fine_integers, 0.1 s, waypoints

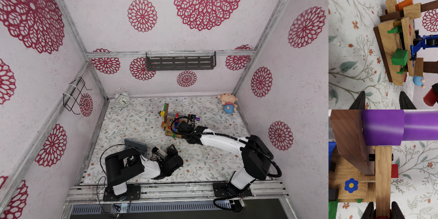R 320 -105 124, 66 -16 -74, -25 -97 -1, 20. L 235 17 60, 88 -22 -43, 34 -36 87, 41. Camera -133 65 891, 64 -1 -77, -3 -100 -1
31952,-10524,12375,28313,-3684,11037,1950,23496,1706,5987,18667,10924,9820,4091

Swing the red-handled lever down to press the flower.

32317,-10581,12683,28352,-3678,10911,4424,23524,1739,6025,18706,10869,9758,4084
